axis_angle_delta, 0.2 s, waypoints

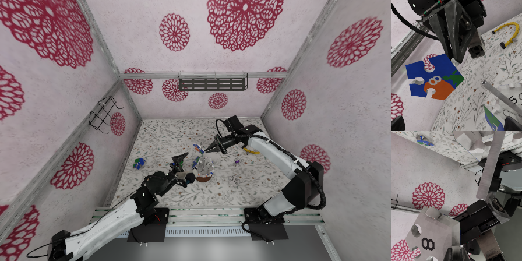R 252 -1 261, -23 88 -42, -88 -37 -29, 8. L 201 84 246, 71 -70 -8, -50 -43 -75, 93. Camera -56 59 799, 64 0 -77, 0 -100 0

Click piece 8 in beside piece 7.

right position: -0.6 -0.4 1.5; rotation: 0.94 0.03 -0.35 1.5; gripper: 0.0
left position: -0.3 0.6 2.5; rotation: -0.32 -0.93 0.20 10.1; gripper: 9.4
